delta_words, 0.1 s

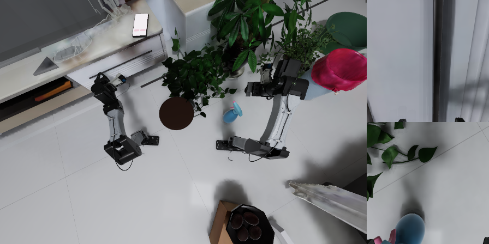R 362 587 329, 3 89 45, 100 0 -6, 92. L -492 584 436, -46 9 88, 4 100 -8, 41. Camera 882, -4 97 26, 100 4 0

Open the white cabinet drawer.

L left 7 down 6 away 14 tipnear 1 close 1
